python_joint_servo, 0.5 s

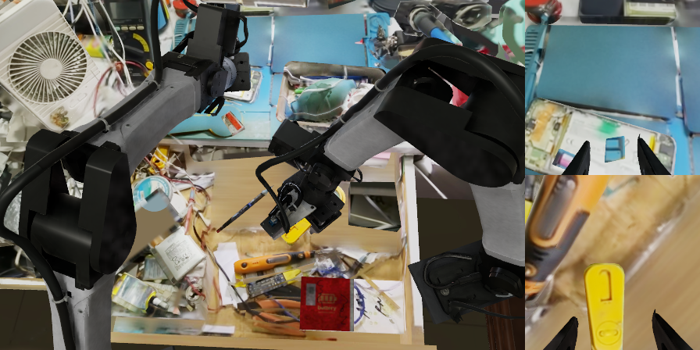R joints 39 119 49 -13 -18 -73, 211 -66 -96, -11 33 -94, 92 40 3, 65. L joints -37 135 104 -22 -11 -15, 492 -19 33, 59 -19 -78, -31 -95 1, 41. Camera -3 5 700, 37 -3 -93, -30 -95 -9
right.servo_j([0.685, 2.073, 0.855, -0.226, -0.321, -1.275])
right.gripper.move(0.065)
left.servo_j([-0.647, 2.358, 1.812, -0.390, -0.194, -0.269])
left.gripper.move(0.041)

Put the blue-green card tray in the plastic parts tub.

right.servo_j([0.687, 2.113, 0.862, -0.228, -0.327, -1.273])
right.gripper.move(0.064)
left.servo_j([-0.649, 2.382, 1.809, -0.401, -0.194, -0.273])
